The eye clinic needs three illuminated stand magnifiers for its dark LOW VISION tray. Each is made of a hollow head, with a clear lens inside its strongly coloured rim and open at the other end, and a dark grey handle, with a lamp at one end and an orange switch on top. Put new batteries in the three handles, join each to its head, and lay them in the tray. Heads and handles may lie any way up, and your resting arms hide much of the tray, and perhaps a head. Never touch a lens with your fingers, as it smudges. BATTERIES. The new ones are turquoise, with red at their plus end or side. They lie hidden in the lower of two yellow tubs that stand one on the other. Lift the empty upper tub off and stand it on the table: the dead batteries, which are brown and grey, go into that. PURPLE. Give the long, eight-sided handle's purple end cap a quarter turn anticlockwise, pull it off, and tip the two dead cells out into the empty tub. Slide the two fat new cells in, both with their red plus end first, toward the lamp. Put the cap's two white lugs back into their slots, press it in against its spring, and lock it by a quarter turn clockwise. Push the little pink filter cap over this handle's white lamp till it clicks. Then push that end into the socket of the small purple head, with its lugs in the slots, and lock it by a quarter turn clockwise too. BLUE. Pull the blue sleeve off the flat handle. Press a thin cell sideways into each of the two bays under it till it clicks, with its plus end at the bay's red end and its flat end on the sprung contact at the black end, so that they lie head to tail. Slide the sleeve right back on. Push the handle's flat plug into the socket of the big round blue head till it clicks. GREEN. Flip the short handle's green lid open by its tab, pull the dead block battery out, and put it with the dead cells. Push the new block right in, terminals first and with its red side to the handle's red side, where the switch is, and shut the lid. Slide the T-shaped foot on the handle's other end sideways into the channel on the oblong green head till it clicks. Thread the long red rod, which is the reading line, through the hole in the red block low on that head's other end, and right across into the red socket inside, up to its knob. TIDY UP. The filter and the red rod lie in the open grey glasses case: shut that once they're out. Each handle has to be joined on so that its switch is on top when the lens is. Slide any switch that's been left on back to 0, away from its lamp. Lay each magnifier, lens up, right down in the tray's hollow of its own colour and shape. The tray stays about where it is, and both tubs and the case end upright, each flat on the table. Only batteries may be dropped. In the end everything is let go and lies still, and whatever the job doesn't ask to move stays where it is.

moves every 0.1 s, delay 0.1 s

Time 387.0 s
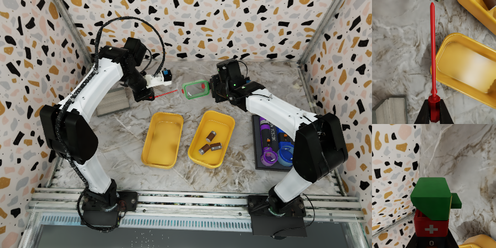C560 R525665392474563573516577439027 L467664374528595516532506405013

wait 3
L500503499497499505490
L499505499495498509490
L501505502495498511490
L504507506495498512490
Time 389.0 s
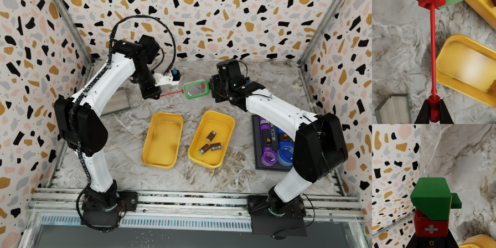C560 R525665392474563573516577439027 L471664376518597513531506405013

L500503502
L500503502
L500503501
L500503500
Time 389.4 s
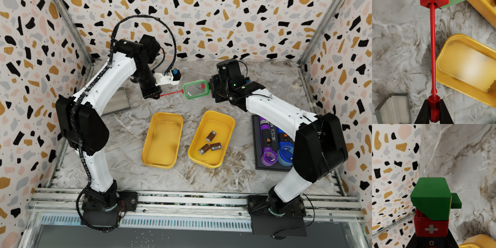C560 R525666392474563573516577439027 L472665376517598512532506405013

hold
hold
hold
L501500500
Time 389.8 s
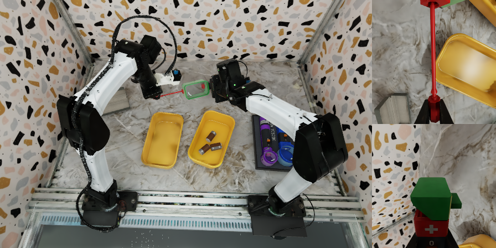C560 R525666392474563573516577439027 L472665376516598512532506405013

L502501500
L504501501
L505500501
L507500502
L508499503
L507499503
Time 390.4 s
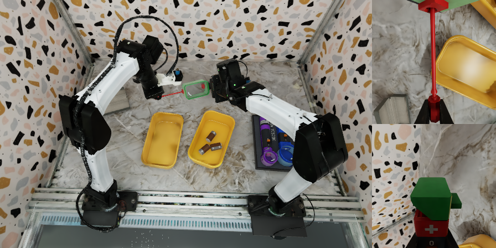C560 R525666392474563573516577439027 L473666376516598512532506405013

R499500500 L507500503
L507500503
L507499503
L508499503
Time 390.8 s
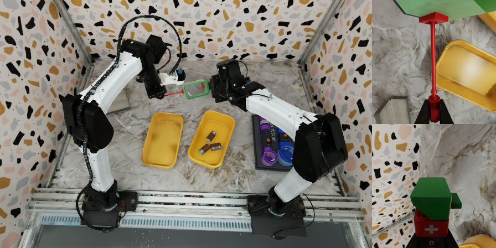C560 R525665392474563573516577439027 L476666377516598512532506405013

L508500503
L508500502
R499500500500499500490 L508500502
L508499503499499499490
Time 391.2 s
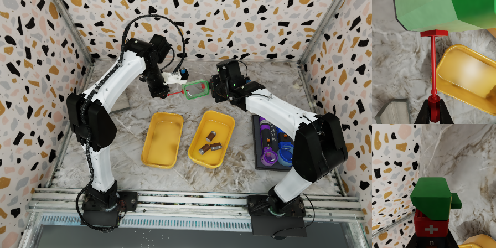C560 R525665392474563573516577439027 L478666378516598512532506405013

L507499503
L508500503
L508500502
L509500502
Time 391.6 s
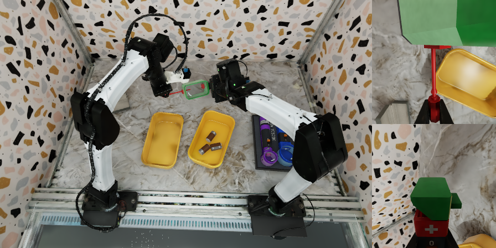C560 R524665392473563573516577439027 L480666379516598512532506406013

L509500502
R500500500 L509500502
L508500502
L508500502
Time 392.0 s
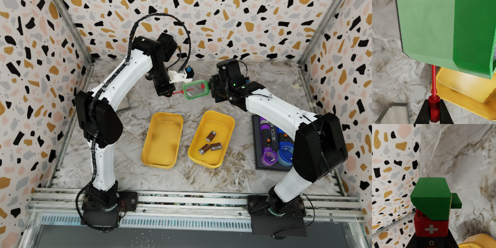C560 R524665392473563573516577439027 L483666380516598511532506406013

R500500499 L508500502
L507500502
L508500503
R499500499 L507500502
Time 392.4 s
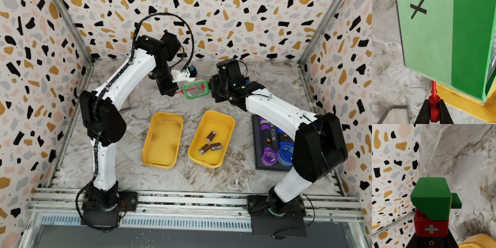C560 R524665392473563573516577439027 L486666380517598511532505406013

L507500502
L507500502
L508500502
L507500502
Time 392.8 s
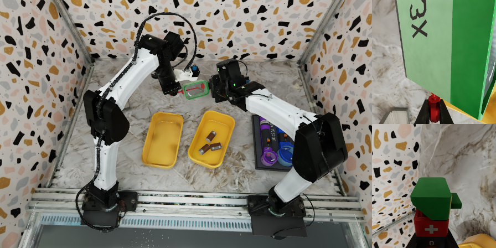C560 R524665392473563573516577439027 L488666381517598511532505406013

R499499499500499501490 L508500503500501499490
L508500503
R499499500 L508500504
L507500502
